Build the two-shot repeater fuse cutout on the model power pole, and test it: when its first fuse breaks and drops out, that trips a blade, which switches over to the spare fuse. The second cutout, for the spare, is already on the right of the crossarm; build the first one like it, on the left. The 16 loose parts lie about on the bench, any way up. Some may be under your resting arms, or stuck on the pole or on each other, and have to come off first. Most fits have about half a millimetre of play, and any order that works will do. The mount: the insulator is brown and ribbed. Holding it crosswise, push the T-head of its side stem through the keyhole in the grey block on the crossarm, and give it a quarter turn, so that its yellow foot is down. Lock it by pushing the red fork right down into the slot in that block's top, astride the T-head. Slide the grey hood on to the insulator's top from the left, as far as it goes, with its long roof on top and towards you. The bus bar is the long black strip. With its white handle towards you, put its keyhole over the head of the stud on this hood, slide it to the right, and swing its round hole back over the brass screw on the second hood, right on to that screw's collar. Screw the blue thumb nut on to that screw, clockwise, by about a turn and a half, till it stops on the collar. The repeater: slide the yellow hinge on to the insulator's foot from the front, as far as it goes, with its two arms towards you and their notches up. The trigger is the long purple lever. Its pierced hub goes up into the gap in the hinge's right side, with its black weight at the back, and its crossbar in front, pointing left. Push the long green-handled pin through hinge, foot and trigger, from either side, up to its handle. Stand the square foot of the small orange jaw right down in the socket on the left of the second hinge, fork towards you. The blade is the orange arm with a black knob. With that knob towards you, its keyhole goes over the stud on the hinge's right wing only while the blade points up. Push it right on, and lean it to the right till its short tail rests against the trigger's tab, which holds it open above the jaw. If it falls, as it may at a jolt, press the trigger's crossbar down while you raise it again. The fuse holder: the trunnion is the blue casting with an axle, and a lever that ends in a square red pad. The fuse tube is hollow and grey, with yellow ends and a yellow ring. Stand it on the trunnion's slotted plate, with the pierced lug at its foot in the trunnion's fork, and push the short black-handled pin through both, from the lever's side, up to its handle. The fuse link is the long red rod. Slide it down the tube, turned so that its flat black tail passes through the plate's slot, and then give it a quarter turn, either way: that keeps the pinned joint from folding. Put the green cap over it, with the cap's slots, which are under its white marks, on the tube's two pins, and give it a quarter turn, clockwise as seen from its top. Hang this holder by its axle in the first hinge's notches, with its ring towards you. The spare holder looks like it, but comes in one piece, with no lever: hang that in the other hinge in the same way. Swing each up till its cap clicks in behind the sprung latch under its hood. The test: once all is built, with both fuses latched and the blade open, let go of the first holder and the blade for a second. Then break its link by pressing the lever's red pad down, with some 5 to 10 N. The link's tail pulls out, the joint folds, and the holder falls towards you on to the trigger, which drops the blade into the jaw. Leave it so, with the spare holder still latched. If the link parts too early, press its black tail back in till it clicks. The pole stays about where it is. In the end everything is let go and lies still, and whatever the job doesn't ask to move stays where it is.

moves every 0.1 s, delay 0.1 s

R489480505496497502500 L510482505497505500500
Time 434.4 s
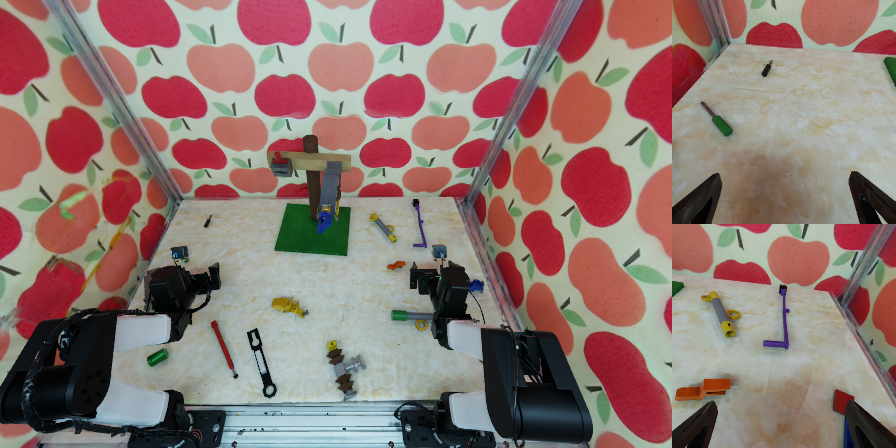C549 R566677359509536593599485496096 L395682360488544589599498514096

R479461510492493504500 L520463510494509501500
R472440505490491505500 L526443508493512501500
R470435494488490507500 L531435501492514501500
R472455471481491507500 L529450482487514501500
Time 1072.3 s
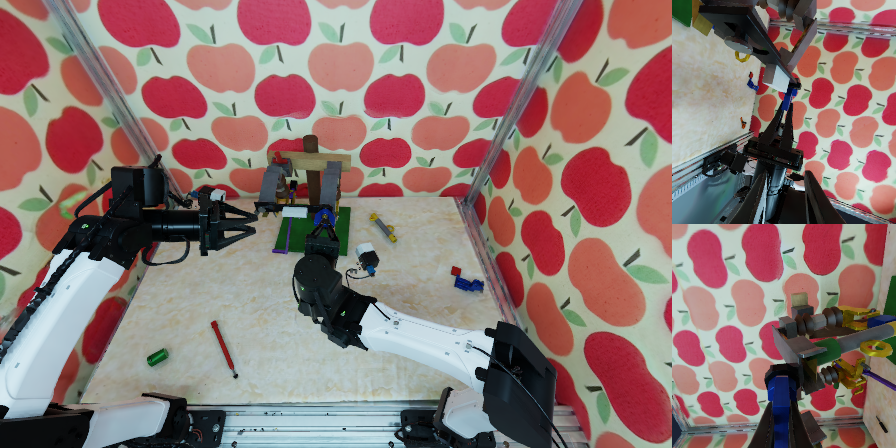C549 R491616348509498600481598503010 L457606337590532529526406521029

R495499499502499521500
R495499499501499512500
R495499499501499507500
R496499499501499505500
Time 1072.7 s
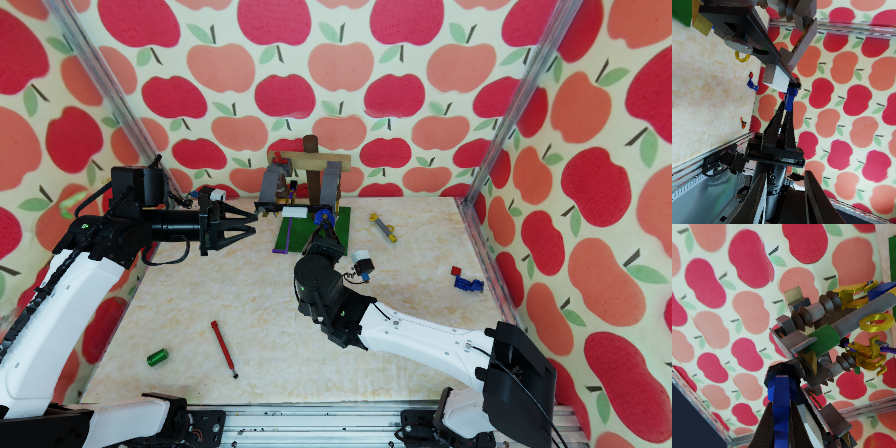C549 R491616348509499600459591505010 L457606337590532529526406521029

R496499499501500503500
R496499499
R496499499
R496499499
R496499499
R496499499
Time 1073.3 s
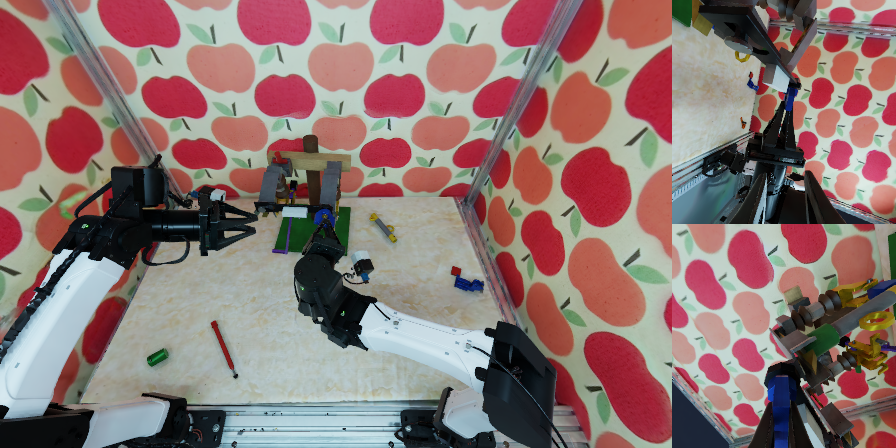C549 R491616348509499600458591505010 L457606337590532529526406521029

R496498499
R496498499
R496498499
R496499499
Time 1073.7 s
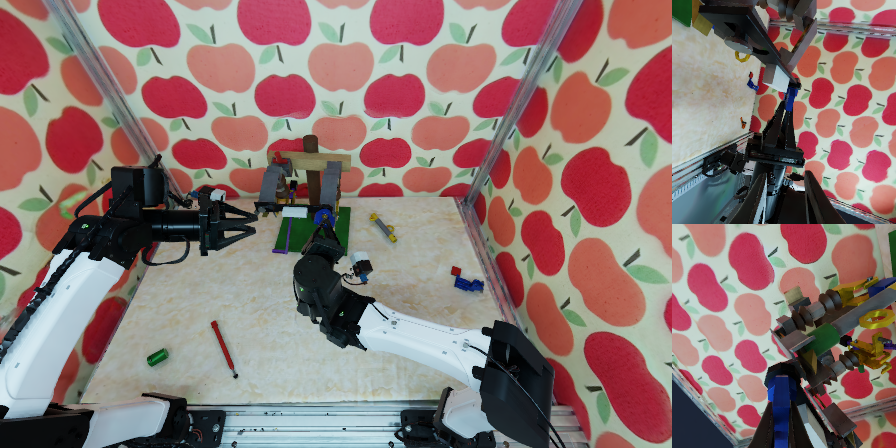C549 R491616348510498600456590506010 L457606337590532529526406521029

R496498499
R497498499500498500540
R497498499500498500540
R496499499499498499534
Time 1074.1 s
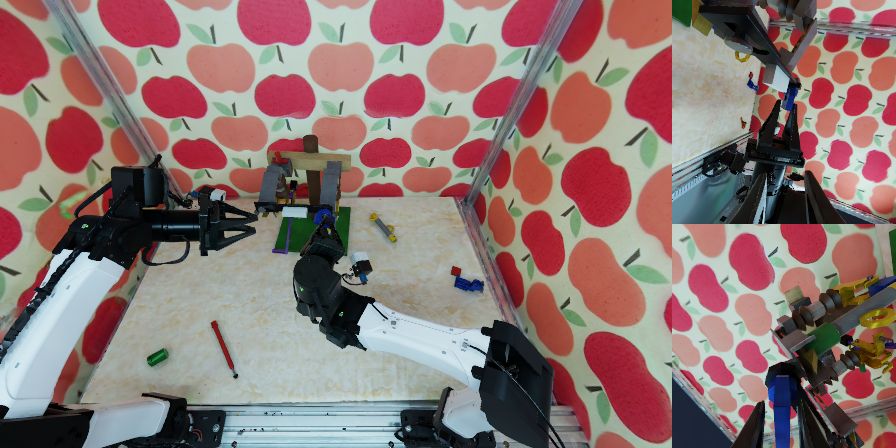C549 R491616348510498599455589506048 L457606337590532529526406521029

R497499499499498498511
R497500499499499498506
R497500499
R497500499
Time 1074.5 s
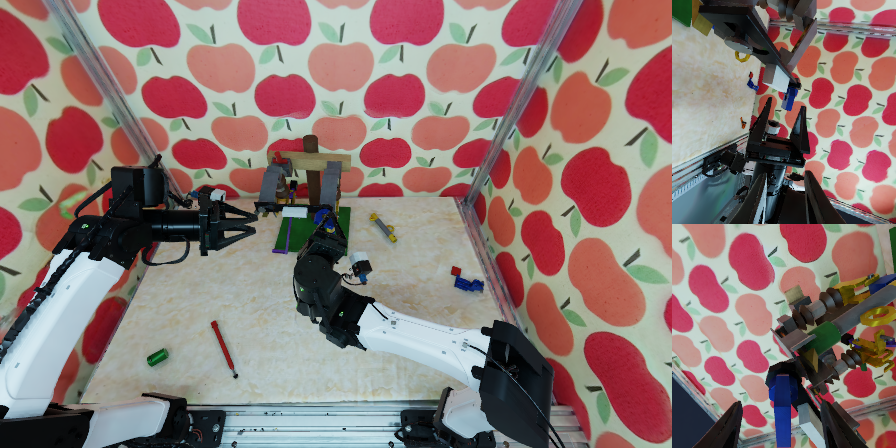C549 R491616348510498599454589506059 L457606337590532529526406521029

R497499499
R497500499
R498501499498500498500
R499501501
R501501502498502498500
R501501502498502498500
R500501501498502498500
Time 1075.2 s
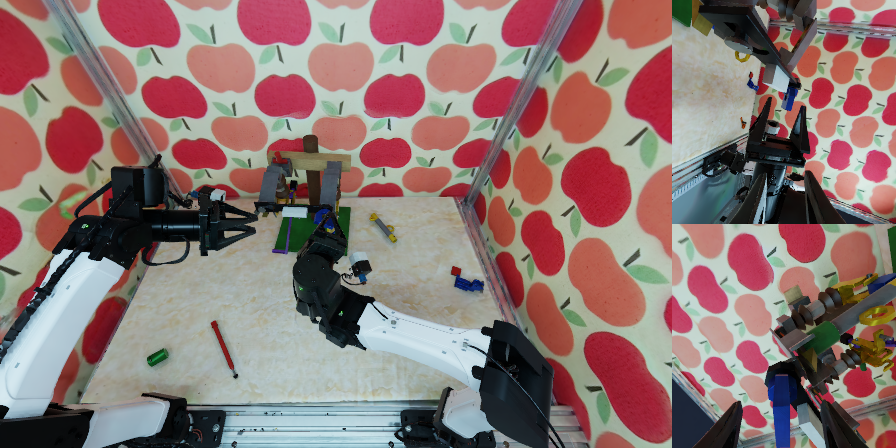C549 R490616348510499600454589506059 L457606337590532529526406521029

hold
hold
hold
hold
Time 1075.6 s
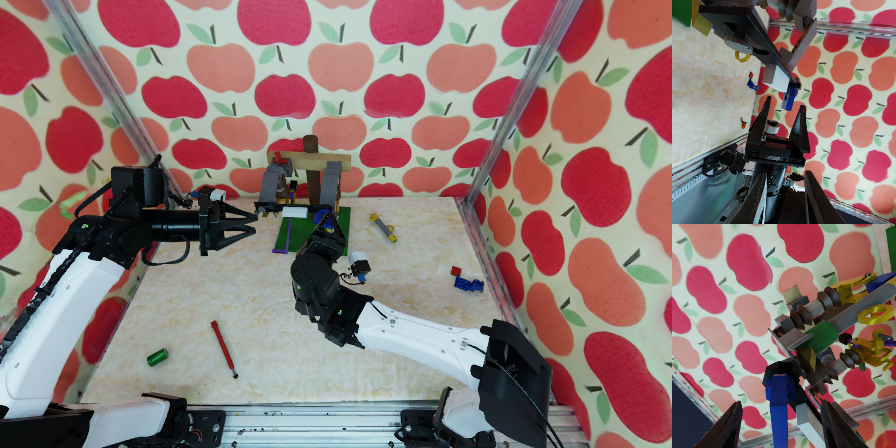C549 R490616348510500599454589505059 L457606337590532529526406521029

hold
R501501500497500476500
R500501500495500454500
R500500500493500435500
